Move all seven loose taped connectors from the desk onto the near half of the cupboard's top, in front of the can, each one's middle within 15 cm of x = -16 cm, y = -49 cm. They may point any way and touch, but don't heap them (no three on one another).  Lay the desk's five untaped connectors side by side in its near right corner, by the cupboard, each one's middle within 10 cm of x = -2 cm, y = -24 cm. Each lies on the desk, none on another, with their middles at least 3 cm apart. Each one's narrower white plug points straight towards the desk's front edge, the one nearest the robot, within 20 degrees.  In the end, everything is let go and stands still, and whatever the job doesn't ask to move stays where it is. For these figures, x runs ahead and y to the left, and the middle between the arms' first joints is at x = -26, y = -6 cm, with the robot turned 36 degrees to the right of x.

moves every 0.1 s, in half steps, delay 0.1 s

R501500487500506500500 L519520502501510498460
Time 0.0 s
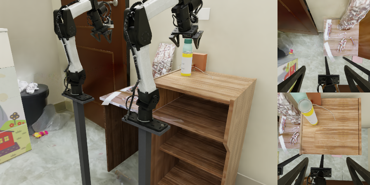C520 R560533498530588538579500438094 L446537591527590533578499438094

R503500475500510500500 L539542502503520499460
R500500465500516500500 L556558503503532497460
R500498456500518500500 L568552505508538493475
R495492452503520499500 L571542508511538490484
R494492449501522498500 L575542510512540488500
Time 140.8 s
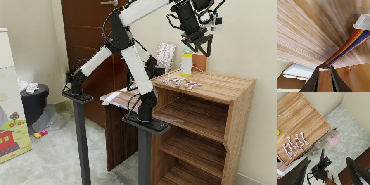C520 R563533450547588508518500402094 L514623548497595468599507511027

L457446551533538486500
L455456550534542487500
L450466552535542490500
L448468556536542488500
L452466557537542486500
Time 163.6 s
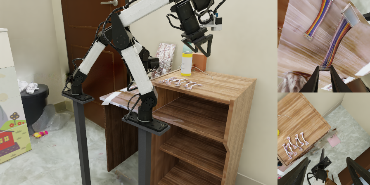C520 R563533450547588508518500402094 L509614563500600502400500508027

L523548482509528500500
L513554495506518501500
L503546499505512502500
L497544497505508504500
L493544497505506504500
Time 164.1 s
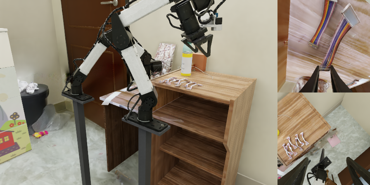C520 R563533450547588508518500402094 L514618560504600505402503522027

L489548495504504506500
L487544494503504508500
L487542494503504508500
L490540493502504505500
L488538492502504505500
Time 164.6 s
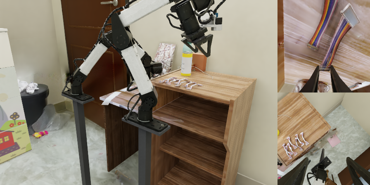C520 R563533450547588508518500402094 L514621560504600505403503522027

L485538493501504507500
L485538493501504507500
L486536492501504507500
L485534493503504508500
L486532492503504508500
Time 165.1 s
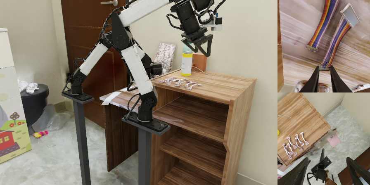C520 R563533450547588508518500402094 L514623560505600506403504522027

L484530493503504508500
L484528493501504507500
L484528493501504507500
L484528493500504509500
L487524494501504507500
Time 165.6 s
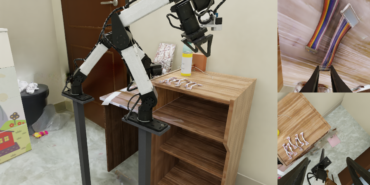C520 R563533450547588508518500402094 L514624560504600506403503523027

L491516496
L496504498
hold
L502496501
hold
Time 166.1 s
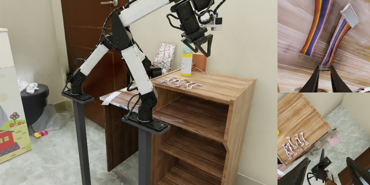C520 R563533450547588508518500402094 L512627559501600506403500524027

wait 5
L502498501500500500514
L502498501500500500509
hold
hold
hold
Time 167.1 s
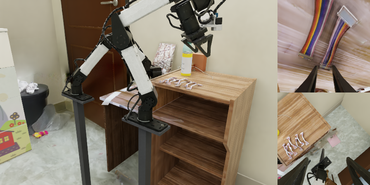C520 R563533450547588508518500402094 L512627559501600506403500524036

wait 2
L500470500
L498444499500496500500
L487432518497484501500
L480424539496470500500
L473428560492456499500
L463438576490446498500
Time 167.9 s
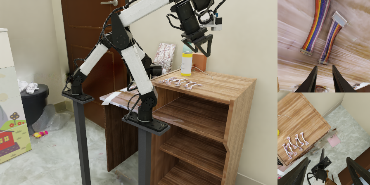C520 R563533450547588508518500402094 L511623561499600506402498521036

L457450579487440499500
L457454571486440498500
L476458539489420495500
L491462516493400492500
L499466497493380492500
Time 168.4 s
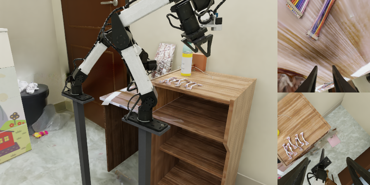C520 R563533450547588508518500402094 L503619576496600502401496485036

L502466495495370491500
L504466495495364491500
L506466496498360490500
L508466497498358490500
L507466499498358490500
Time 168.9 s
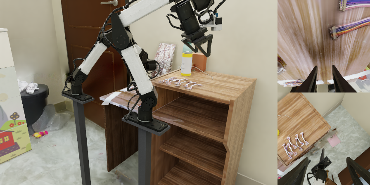C520 R563533450547588508518500402094 L502619576495600501436497423036

L507466499498358490500
L509466500498358490500
L494462519498378484500
L478456538499400478500
L464454554502416472500
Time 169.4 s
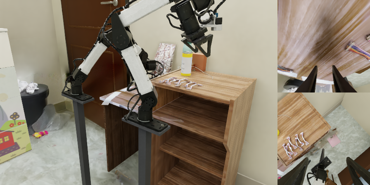C520 R563533450547588508518500402094 L501618575495600500504501400036

L461454570505424469500
L468460576508430468500
L473464574510436469500
L475470574508438473500
L474470581509438475500
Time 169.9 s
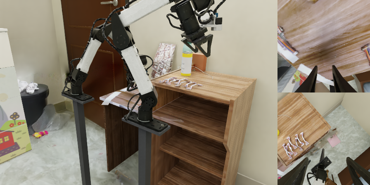C520 R563533450547588508518500402094 L490614587503600504545502411036

L478474587506440483500
L477478589500444489500
L491478568501458492500
L493492563495464498500
L486512546486468507500
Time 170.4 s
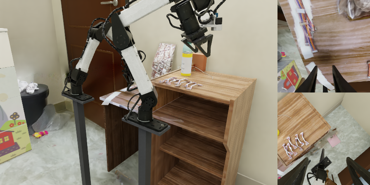C520 R563533450547588508518500402094 L486610602507599509569502427036

L481522542482470510500
L476516533485472509500
L478516521487476505500
L483516512489482504500
L488522512490484502500
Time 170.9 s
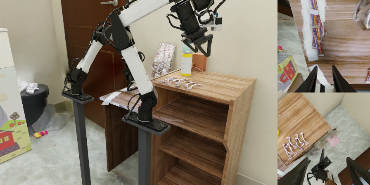C520 R563533450547588508518500402094 L485613609502600504576501435036

L487522514490484502500
L488522517493484501500
L490518517493484501500
L491518516494484499500
L492514514494486499500
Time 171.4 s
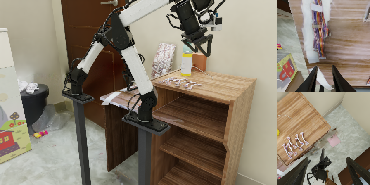C520 R563533450547588508518500402094 L484617610499600501578502438036

L491510511494486499500
L492506507496488498500
L492506507496488498500
L493506506496488498500
L493506506496488498500
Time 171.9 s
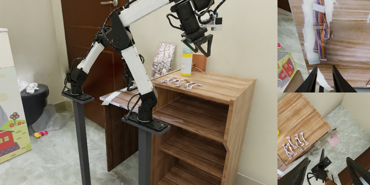C520 R563533450547588508518500402094 L484618611498600501579502439036

L494506504496490498500
L497504503496494498500
hold
hold
hold
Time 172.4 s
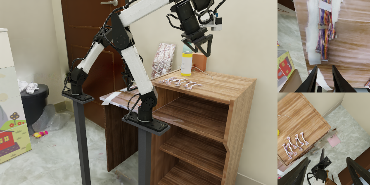C520 R563533450547588508518500402094 L483618612499600499582500443036

hold
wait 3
L501508503
L501516507
L501518507
L501514507
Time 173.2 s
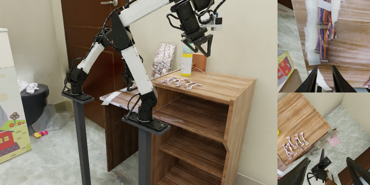C520 R563533450547588508518500402094 L483620612499600498582500443036

L503516508
L505518509
L505524509
L505528509
L505522509
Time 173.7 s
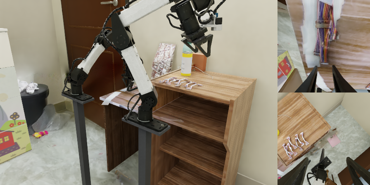C520 R563533450547588508518500402094 L483622611498600497582500443036

L503520508
L502520505
L500522504
L498522504
L499520502
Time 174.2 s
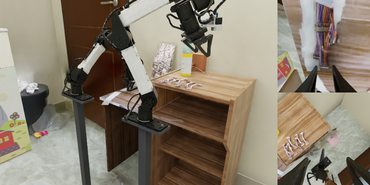C520 R563533450547588508518500402094 L484624612499600498582500443036

L497520501
L496520500
L496522500
L496522498
L495522498
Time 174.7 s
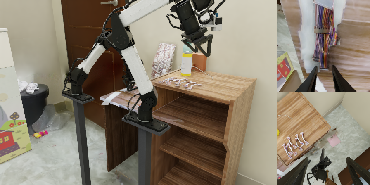C520 R563533450547588508518500402094 L484625613499600499582500443036

L495520498
L495518498
L495516498
L495516498
L496512498
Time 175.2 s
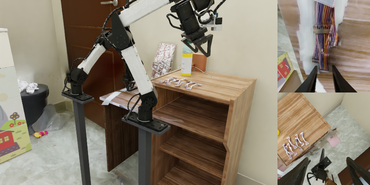C520 R563533450547588508518500402094 L484627612499600498582500443036

L499506502
hold
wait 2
L499502502500502500495
L499502502500502500495
L497502501500502500494
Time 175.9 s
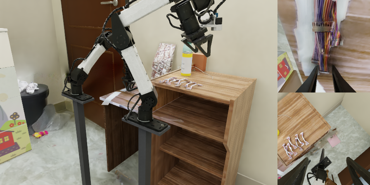C520 R563533450547588508518500402094 L483628612499600498582500443033

L498502499500502500494
L500502500500502500494
L501502498500502500494
L503502497500504500494
L502502495500504500494
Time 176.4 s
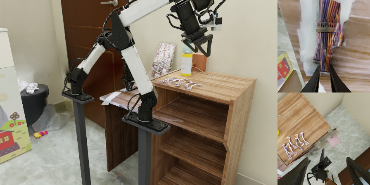C520 R563533450547588508518500402094 L483628613499600498583500444023

L502502495500504500494
L502502495499502502494
L502502495499502502494
L502502495499502502495
L502502495499502502495
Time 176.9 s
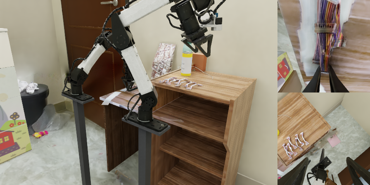C520 R563533450547588508518500402094 L483628613499600499582500443020

L502480495499502502507
L502460496
L501446498
L500434500
L502434501
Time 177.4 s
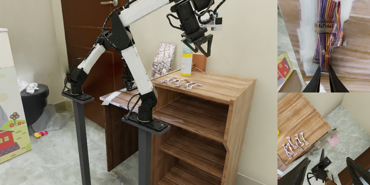C520 R563533450547588508518500402094 L482627612499600498582500443020

L506436505
L507440508506502496500
L509440509506502496500
L510440511507502494500
L510444511507502494500
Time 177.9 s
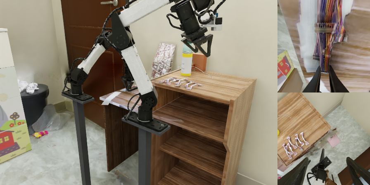C520 R563533450547588508518500402094 L482626611497600496582500443020

L508458510506502496500
L505480504
hold
L496510494
L498510495
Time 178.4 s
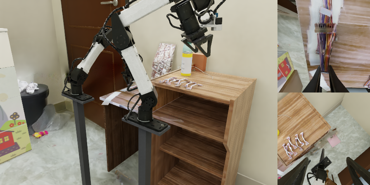C520 R563533450547588508518500402094 L483618613500600499582500443020

L499510497
L499510497
L499510497
L499510497
L499510497
L499510497
L499510497
L499510497
L499508497
L499508497
L499508497
L499508497
L499508497
L498508499
L498506499
L498504499
hold
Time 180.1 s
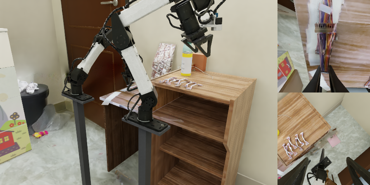C520 R563533450547588508518500402094 L483619613499600498582500443020

hold
hold
L503498503
L512498475498500495500
L521496448497500492500
L532490424493500490500
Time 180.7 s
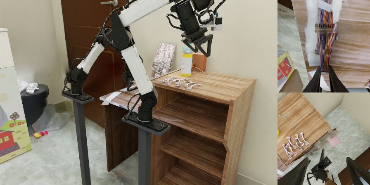C520 R563533450547588508518500402094 L482621611498600497581500442020

L546468422497500483500
L559446432500496476500
L562438436502494472500
L562444436500492471500
L558452430496492474500
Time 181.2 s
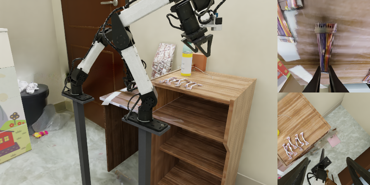C520 R563533450547588508518500402094 L487623593499600492578496438020

L555456426494490475500
L556456424494490475500
L558452425495490473500
L558452425495492473500
L561452424493492473500
